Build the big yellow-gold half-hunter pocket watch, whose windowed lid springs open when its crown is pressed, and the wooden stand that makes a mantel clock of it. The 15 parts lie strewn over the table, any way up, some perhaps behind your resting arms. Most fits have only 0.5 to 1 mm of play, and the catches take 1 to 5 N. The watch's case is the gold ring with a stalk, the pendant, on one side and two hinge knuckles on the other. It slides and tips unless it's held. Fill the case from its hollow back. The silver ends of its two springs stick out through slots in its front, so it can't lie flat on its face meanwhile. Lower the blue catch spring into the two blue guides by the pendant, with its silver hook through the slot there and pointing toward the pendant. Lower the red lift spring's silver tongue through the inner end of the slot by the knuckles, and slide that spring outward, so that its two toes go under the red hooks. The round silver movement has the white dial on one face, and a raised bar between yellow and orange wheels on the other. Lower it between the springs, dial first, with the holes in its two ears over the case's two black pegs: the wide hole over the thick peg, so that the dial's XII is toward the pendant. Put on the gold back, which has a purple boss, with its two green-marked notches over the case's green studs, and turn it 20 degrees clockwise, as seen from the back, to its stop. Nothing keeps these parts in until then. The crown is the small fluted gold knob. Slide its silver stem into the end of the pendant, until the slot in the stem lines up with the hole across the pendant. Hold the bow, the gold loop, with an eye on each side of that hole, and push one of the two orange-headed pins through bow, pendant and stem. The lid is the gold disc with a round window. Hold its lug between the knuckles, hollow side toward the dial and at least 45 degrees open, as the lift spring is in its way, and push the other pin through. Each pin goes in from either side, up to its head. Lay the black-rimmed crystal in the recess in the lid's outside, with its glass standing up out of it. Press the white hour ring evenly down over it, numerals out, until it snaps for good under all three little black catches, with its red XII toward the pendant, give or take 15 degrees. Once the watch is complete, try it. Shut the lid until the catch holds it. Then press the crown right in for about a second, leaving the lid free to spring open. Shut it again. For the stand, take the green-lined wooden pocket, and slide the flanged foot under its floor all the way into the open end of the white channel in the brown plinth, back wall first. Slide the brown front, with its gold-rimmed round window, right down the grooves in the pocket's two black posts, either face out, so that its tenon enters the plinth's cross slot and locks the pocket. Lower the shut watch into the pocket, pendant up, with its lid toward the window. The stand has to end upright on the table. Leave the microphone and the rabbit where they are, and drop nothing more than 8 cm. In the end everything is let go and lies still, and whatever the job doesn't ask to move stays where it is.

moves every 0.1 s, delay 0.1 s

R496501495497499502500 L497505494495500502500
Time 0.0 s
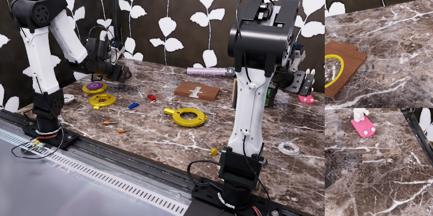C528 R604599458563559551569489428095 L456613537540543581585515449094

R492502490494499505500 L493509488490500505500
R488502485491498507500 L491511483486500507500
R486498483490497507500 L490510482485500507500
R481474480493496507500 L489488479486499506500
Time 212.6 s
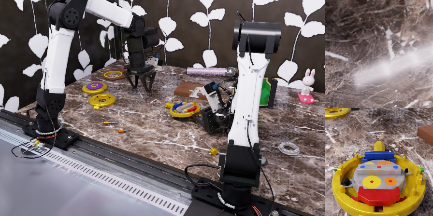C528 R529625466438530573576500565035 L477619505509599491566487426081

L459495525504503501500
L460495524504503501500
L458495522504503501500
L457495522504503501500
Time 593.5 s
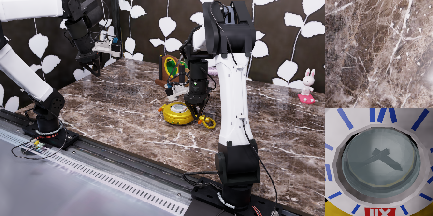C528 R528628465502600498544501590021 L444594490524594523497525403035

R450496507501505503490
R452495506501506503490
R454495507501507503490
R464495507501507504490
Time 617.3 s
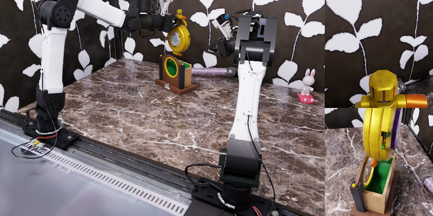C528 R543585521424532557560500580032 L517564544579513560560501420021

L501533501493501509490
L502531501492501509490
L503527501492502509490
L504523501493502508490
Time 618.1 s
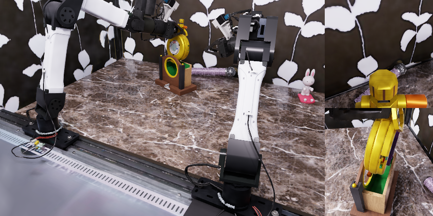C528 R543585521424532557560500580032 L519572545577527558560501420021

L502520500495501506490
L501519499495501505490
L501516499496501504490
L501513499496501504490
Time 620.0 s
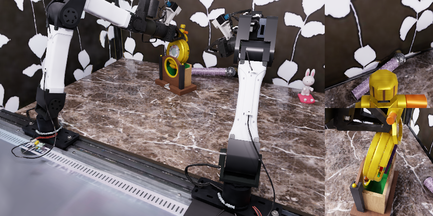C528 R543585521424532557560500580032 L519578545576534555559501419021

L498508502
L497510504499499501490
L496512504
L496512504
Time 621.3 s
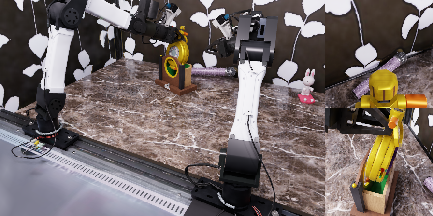C528 R543585521424532557560500580032 L519580546576534556559501419021

L498508500
L499504501
hold
L500498501
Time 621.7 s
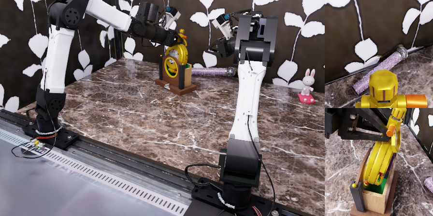C528 R543585521424532557560500580032 L518583546575536555559501419021

L500498500
hold
hold
hold
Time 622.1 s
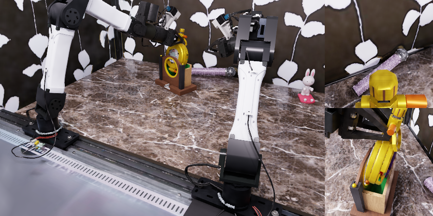C528 R543585521424532557560500580032 L519582546575535556559501419021

L500497500501499498490
L500494501502499496490
L500496500503499495490
L499497499503499495490
L498498498503499495490
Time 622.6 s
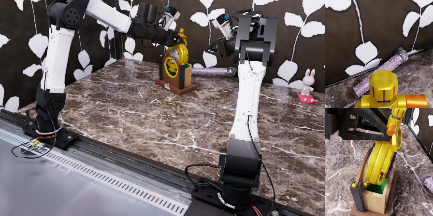C528 R543585521424532557560500580032 L518582546576533556559501419021

L498497498502499494490
L498495498503499494490
L499494498503499493490
L498495498504499494490
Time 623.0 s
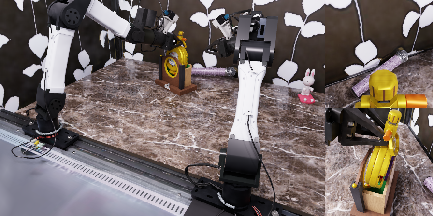C528 R543585521424532557560500580032 L518585545577530557559501420021

L498494498504499493490
L499494499504499493490
L499495499504500493490
L499496499505500493490
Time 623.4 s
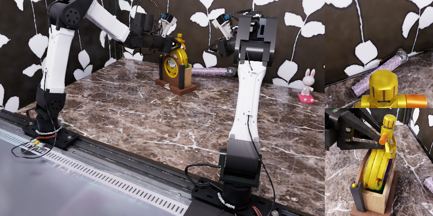C528 R543585521424532557560500580032 L517587544577526558560500420021

L499498499505500494490
L499501499504500494490
L499502499503500494490
L499503499503500494490
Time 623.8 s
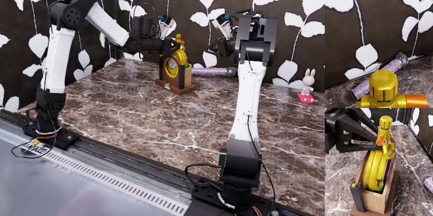C528 R543585521424532557560500580032 L516588544578520559560501420021

L499502499504500494490
L499502499503500495490
L499502499502500495490
L499502499502500496490
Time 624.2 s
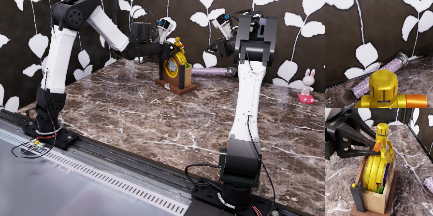C528 R543585521424532557560500580032 L515591543579517559560501420021

L499502499501500496490
L499504499501500497490
L499503500
hold
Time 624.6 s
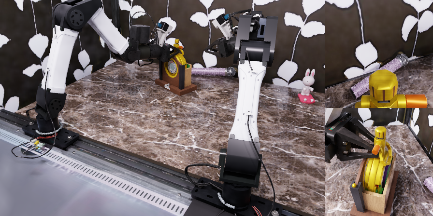C528 R543585521424532557560500580032 L515592543579515559560501420021

hold
hold
hold
hold
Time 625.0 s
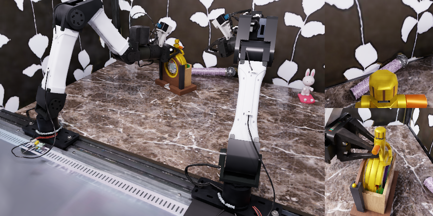C528 R543585521424532557560500580032 L515592543579514559560501420021

hold
hold
hold
hold
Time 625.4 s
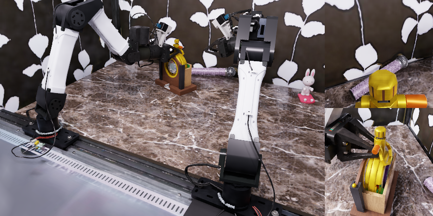C528 R543585521424532557560500580032 L515592543579513559560500420021

L501502498
L503503497501501501490
L503502497
L503502497
L502502497
L502502497
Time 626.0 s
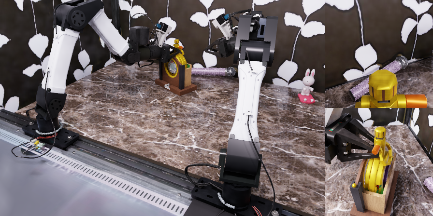C528 R543585521424532557560500580032 L515592543580513559560500420021

L502502497
L502502497
L502502498
L501502499
hold
L500502500500500501514
L500502500499500501514
L500503500499500501511
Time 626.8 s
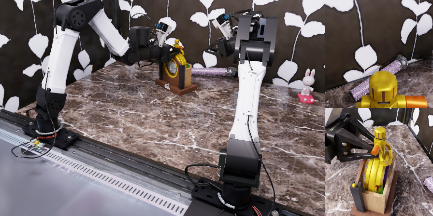C528 R543585521424532557560500580032 L515591543580511559560501420028

L499511499496500503500
L499513499495500504500
L499513499495500504500
L499513499495500504500
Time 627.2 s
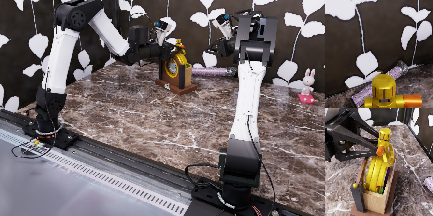C528 R543585521424532557560500580032 L515589543580508560560502420033

L499513499495500504500
L499512499496500503500
L500510500497500503500
L500507500497500502500
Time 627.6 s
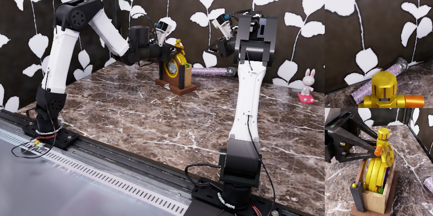C528 R543585521424532557560500580032 L515591543580510559560502420033

L500506500
L500503500
hold
hold
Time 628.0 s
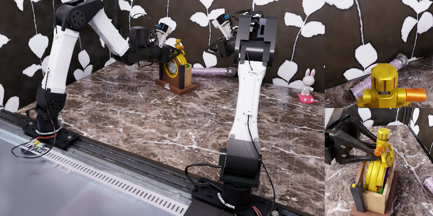C528 R543585521424532557560500580032 L515593543579514559560501420033

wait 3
L498499499
L496498498
L491497496500499500500
L487496492
L482496487
